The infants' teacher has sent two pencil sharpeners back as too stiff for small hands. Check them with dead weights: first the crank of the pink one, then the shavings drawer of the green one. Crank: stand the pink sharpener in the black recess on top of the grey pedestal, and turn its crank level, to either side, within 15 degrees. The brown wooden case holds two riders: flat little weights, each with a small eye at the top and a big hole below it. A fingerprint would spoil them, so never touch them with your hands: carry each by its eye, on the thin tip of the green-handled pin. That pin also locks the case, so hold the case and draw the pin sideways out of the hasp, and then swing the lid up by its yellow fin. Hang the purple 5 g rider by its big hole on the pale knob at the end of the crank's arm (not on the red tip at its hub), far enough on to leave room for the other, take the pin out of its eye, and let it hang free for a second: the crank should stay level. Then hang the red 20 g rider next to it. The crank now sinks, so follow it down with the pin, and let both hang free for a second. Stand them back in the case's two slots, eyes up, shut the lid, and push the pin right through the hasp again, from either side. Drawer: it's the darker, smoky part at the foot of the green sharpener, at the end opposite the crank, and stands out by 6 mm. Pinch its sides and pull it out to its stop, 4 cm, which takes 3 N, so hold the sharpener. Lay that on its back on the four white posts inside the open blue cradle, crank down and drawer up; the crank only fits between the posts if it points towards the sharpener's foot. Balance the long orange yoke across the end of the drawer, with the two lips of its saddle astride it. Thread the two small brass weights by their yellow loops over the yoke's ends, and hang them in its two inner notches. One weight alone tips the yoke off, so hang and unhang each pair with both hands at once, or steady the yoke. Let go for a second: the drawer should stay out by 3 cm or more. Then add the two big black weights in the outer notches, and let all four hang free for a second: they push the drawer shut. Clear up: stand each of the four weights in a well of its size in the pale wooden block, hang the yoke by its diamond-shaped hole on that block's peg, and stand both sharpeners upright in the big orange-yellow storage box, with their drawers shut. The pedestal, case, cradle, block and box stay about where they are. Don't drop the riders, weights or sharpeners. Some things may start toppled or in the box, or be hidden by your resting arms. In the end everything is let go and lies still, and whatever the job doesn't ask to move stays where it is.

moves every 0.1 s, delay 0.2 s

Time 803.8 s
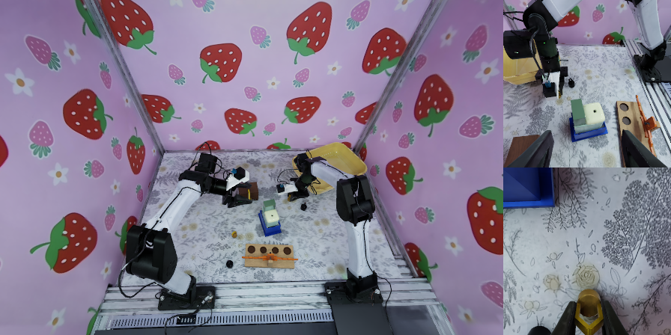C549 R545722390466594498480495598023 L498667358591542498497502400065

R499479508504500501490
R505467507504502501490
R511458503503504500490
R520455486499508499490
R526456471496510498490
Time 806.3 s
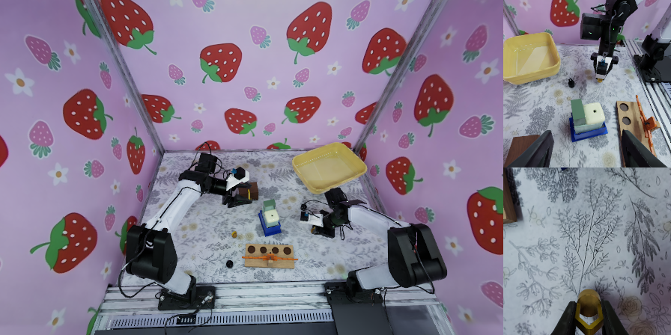C549 R566720348468594513524494597023 L498667358591542498497502400065

R503510498498501500516
R503508498
R502505499
R501502500
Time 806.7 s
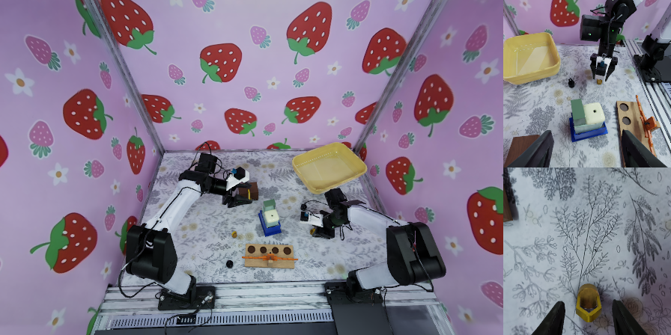C549 R567722348469594513525495597045 L498667358591542498497502400065

hold
hold
hold
hold
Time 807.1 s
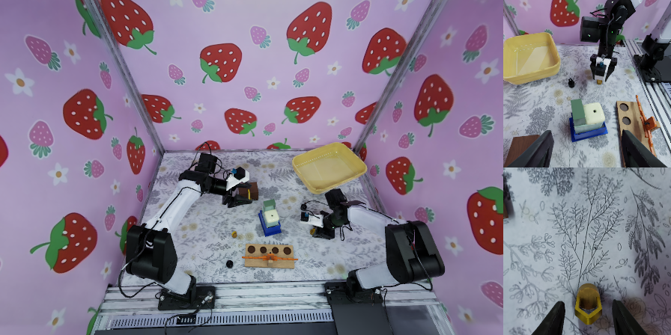C549 R567723348469594513526495596045 L498667358591542498497502400065

R499487505503500501500
R499474512507500501500
R501464512508501502500
R504457510507503501500
R505459506505508501500
R505462501503513502500
R500473499502520503500
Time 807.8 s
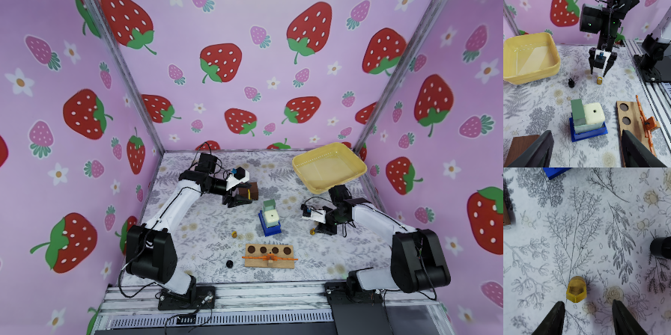C549 R568714351468593520528489595045 L498667358591542498497502400065

R495481500502525503500
R493486507503531504500
R492490514505536504500
R494489522507540505500
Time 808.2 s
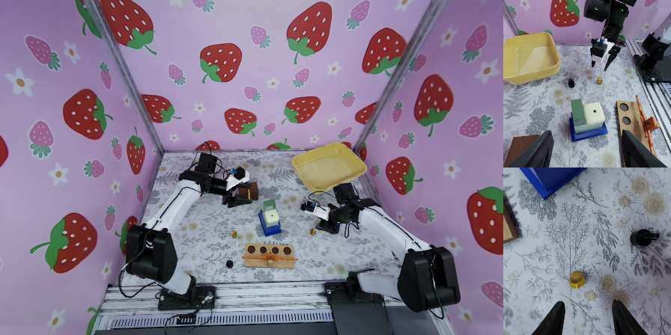C549 R568707351469591527544488589045 L498667358591542498497502400065

R494487528509542505500
R495492532509543504500
R495498533508544503500
R495493537510545505500
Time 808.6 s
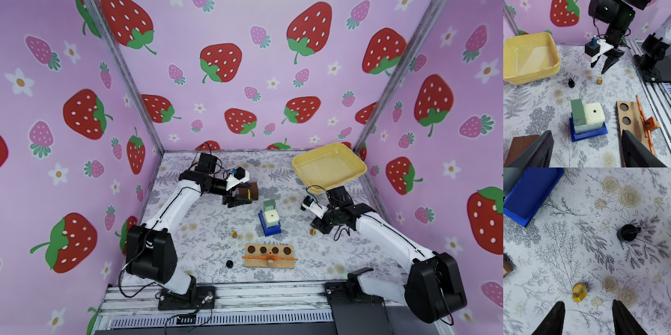C549 R566706354478590538571488570045 L498667358591542498497502400065

R494486541513546506500
R493480542516546506500
R492478543518546507500
R493482540517545506500
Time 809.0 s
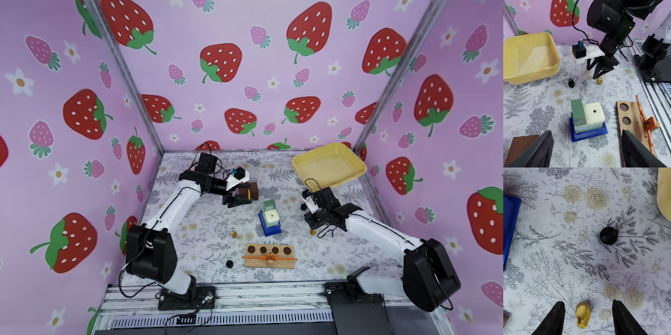C549 R564708359493589546591487538045 L498667358591542498497502400065

R496487535516545506500
R496489532516545505500
R496490531517545505500
R501493526516543504500
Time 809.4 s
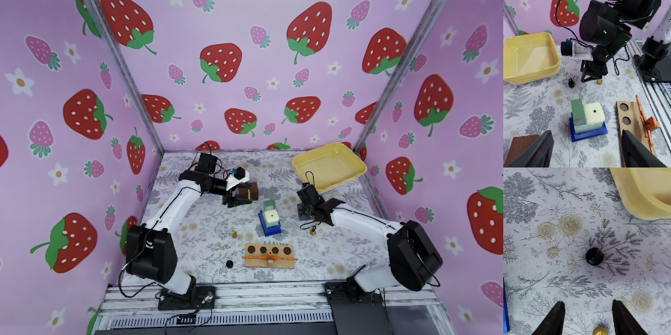C549 R561709367511585552599488500045 L498667358591542498497502400065

R507497521515541503500
R512499513512533501500
R512500507510525500500
R508495505509516499500
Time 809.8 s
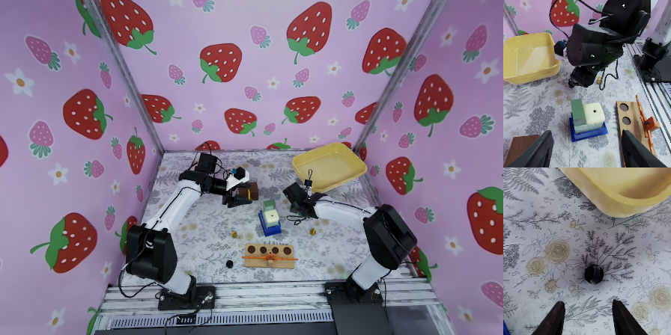C549 R561712373528581551592492462045 L498667358591542498497502400065

R504490506508510499500
R501489507507506498500
R500488507507503498500
R500488507506502497500
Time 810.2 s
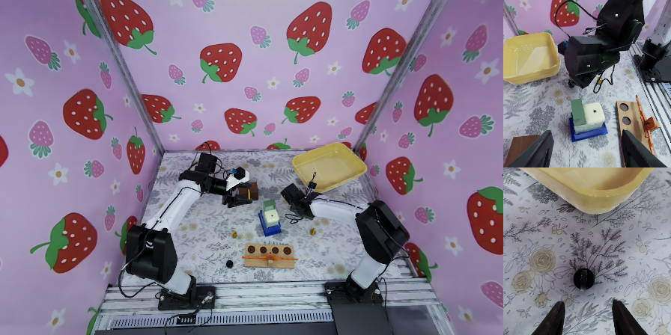C549 R563714372535581548585494448045 L498667358591542498497502400065

R500489507506502497500
R499489507506502498500
R500493505504501498500
R501497502
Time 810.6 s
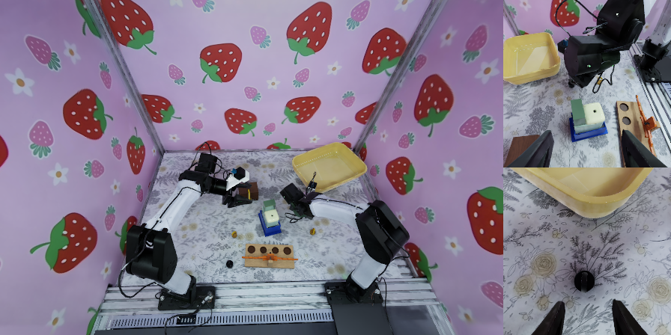C549 R563712373536579550585495447045 L498667358591542498497502400065

hold
hold
hold
hold
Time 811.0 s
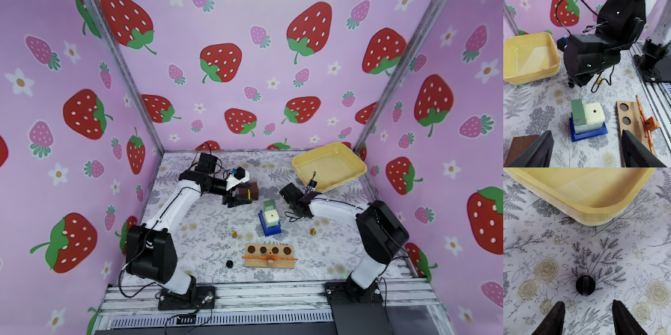C549 R564711374538577552584495446045 L498667358591542498497502400065

R496489498501499503500
R493477496503498504500
R488463487502495505500
R484453479501492505500
R477450465499490504500
R474455453497488502500
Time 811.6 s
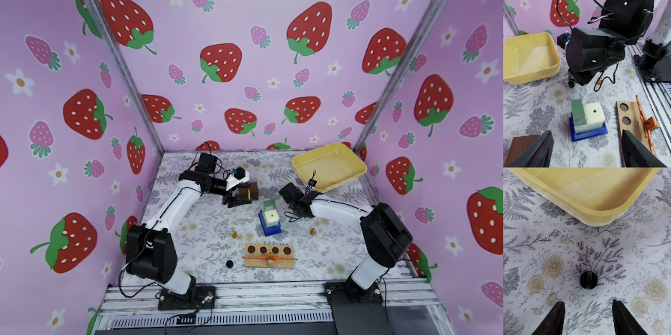C549 R561705372535576554586497449045 L498667358591542498497502400065

R471468442494488501500
R472476436493489500500
R471490434492490498500
R470500434492491496500
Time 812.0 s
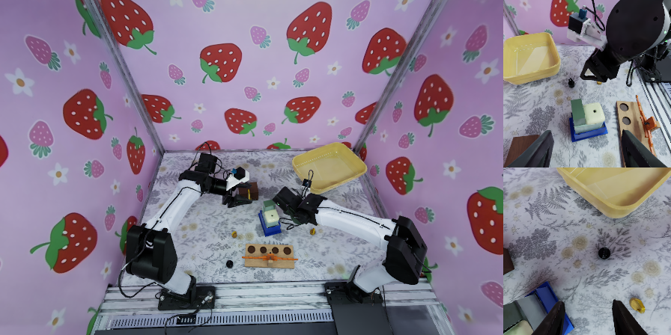C549 R548691360523577560593501463045 L498667358591542498497502400065

R470505434492492496500
R470507435493493497500
R472512437494493498500
R473516439494493499500
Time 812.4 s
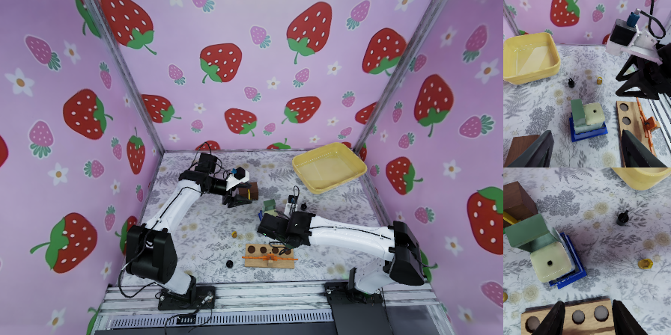C549 R533689339514580559598498478045 L498667358591542498497502400065

R477523448494494499500
R479528456495495499500
R487523470496497500500
R491517480496499501500
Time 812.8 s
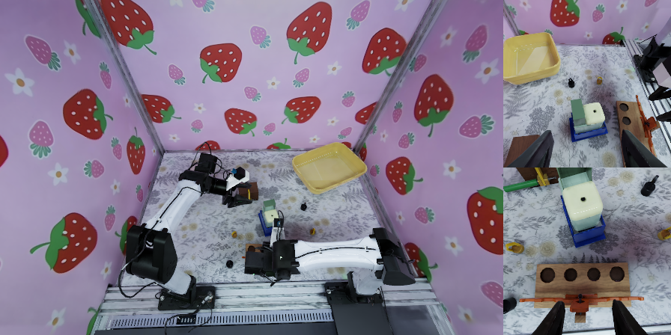C549 R521694320508581558600497491045 L498667358591542498497502400065

R497509490496500501500
R502507494497501499500
R504506496497501498500
R505506496497501498500
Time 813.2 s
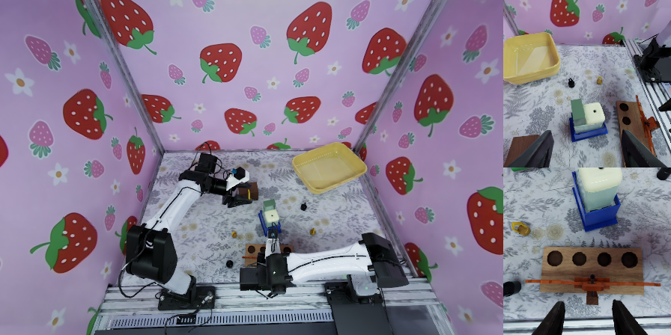C549 R517698315505581558600498494045 L498667358591542498497502400065

R505505496497500498500
R505504496497500498500
R505504497497500498500
R505503498
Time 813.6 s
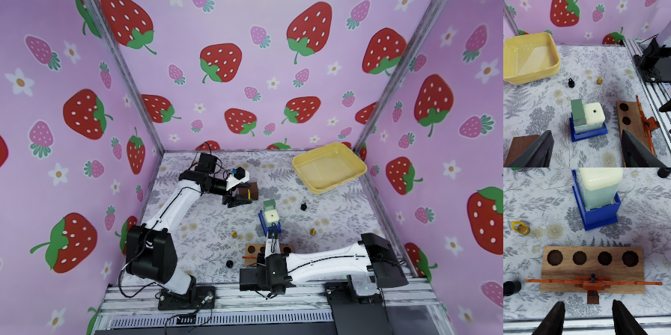C549 R517698314505582557600498494045 L498667358591542498497502400065

R505503499
R504502500
R504501500
R503500501
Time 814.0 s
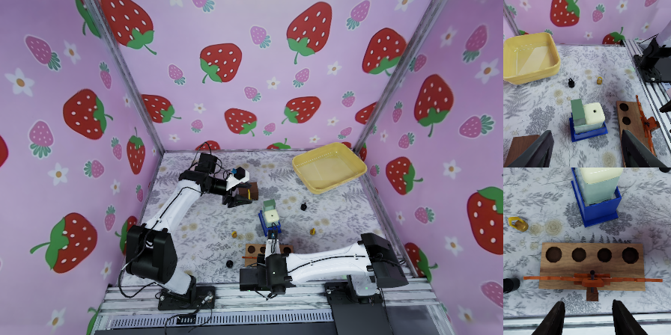C549 R517699313505583555600498494045 L498667358591542498497502400065

R502499501
hold
hold
hold
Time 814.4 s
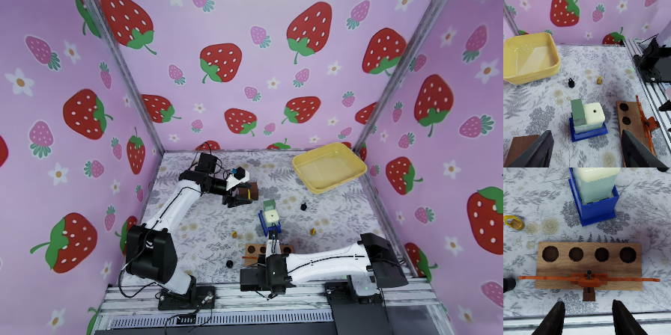C549 R518700313507583555600496494045 L498667358591542498497502400065

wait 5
R500501506501502500500
R502504511501503500500
R502511513
R502518515
R499522512
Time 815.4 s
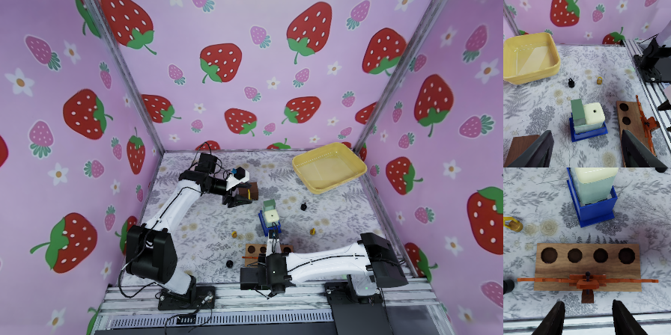C549 R519700314508583555600496492045 L498667358591542498497502400065

R495522510501498501500
R492518507501497501500
R493515505501497501500
R493511503
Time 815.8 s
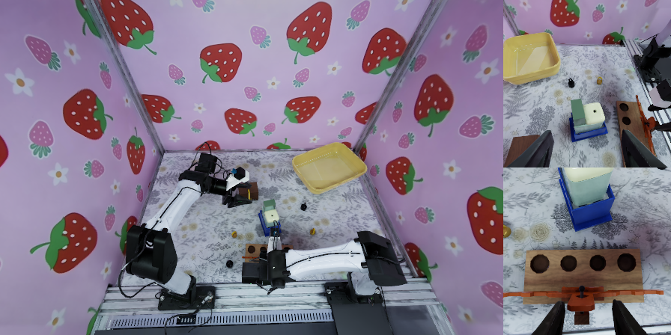C549 R520705317509583555600496491045 L498667358591542498497502400065

R495509503
R497507503501499499493
R498507503501499499493
R499507502501500498486
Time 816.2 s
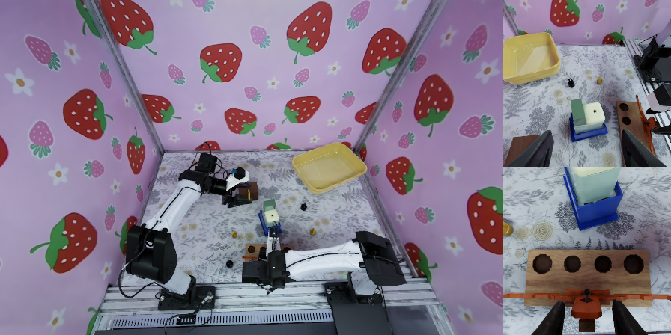C549 R519707318506583555600497493044 L498667358591542498497502400065

R499507503501500498486
R500505502501500499486
R499502502501500500486
R500501502500500500486
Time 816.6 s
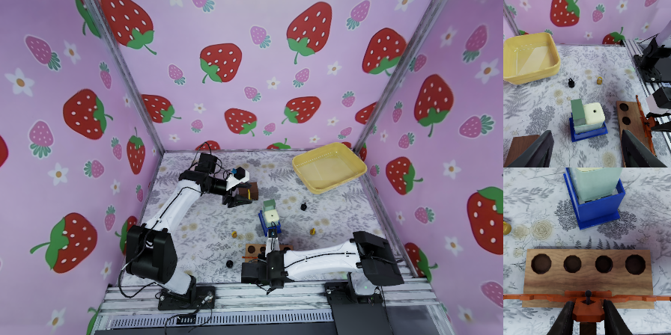C549 R519708318507583555600496493027 L498667358591542498497502400065

R500501501500500500493
R500501501500500500493
R500501501500500500493
hold
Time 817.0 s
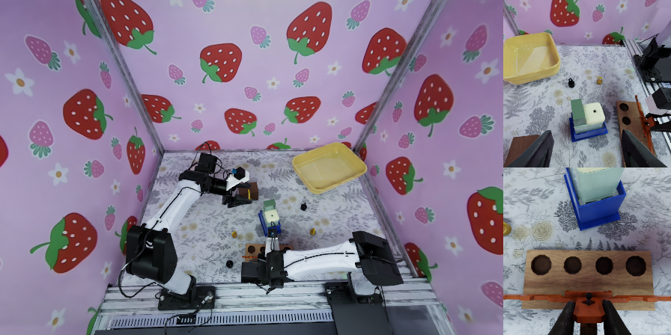C549 R519708318507583556600496493026 L498667358591542498497502400065

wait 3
R500499501
R500496502
R500496502
R500496501
R500496500
R500497500
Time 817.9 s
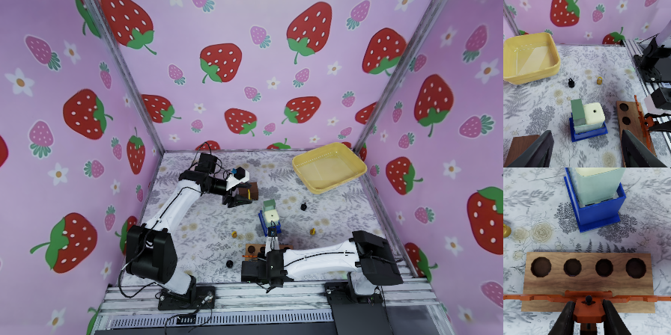C549 R519708319507583556600496493026 L498667358591542498497502400065

R500497499
R500497499
R500497499
R500497499
R500497499
R500497499
R499497499
R499498499
R499498500
R498498500
